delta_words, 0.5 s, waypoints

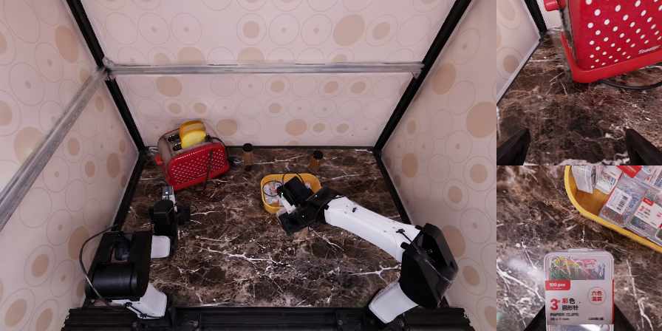R 147 772 400, -14 95 28, 88 -1 47, 49. L -287 820 496, -23 47 85, 97 14 18, 94. Camera 895, 0 76 65, 100 0 0

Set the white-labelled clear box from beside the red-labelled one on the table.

R left 19 down 21 near 45 tipaway 2 ccw 6 tipleft 2 close 11
